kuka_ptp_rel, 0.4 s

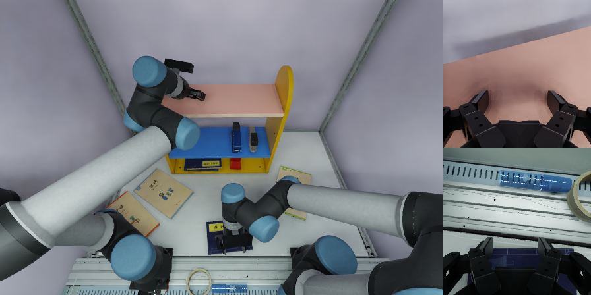R joints -139 -98 144 -118 -78 -147, 52 -9 61, -36 -4 -93, -11 99 0, 62. L joints -216 -106 113 -140 -79 -12, 519 153 432, 65 -23 -73, -34 -94 0, 78. Camera -133 32 898, 64 1 -77, 0 -100 -1

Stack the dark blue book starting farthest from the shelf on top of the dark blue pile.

R: PTP_REL {A1 0.00, A2 -0.01, A3 0.06, A4 -0.12, A5 0.06, A6 0.09}
R: GRIP(62.0)
L: GRIP(78.3)
